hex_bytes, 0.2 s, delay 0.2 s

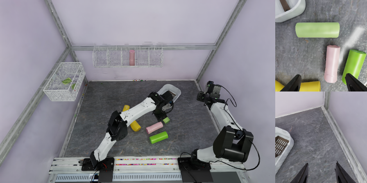R 482 699 530, 25 66 71, 95 -1 -33, 41. L 146 755 400, 17 97 15, 49 5 -87, 76. Camera 896, 0 78 63, 100 0 0

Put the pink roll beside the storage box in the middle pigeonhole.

8008008008008008008C080584082E7F57C18292B7
